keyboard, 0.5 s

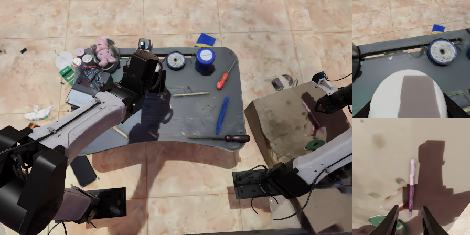R 590 770 250, 0 100 -2, 89 1 46, 33. L -71 626 316, 9 73 68, 99 0 -13, 78. Camera 966, 3 97 26, 100 -3 0

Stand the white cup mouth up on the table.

R> x1 L> s12 k20 j3 x13
